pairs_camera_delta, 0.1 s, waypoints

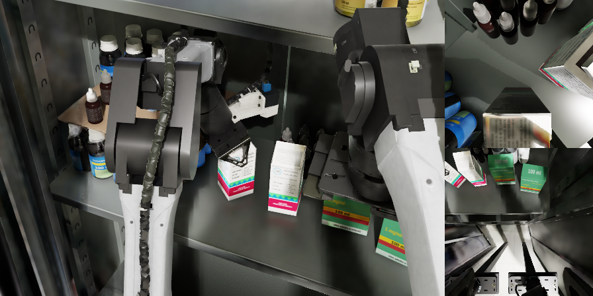R 164 59 594, 20 41 89, 91 25 -32, 93. L 23 9 990, 36 59 72, 42 59 -69, 48. Camera 709, 0 -79 -62

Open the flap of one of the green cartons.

R: position x=+0 y=+0 z=+0 | L: position x=+4 y=+10 z=-23 rotation rx=-1.9 ry=+13.9 rz=+9.6 grip=-7
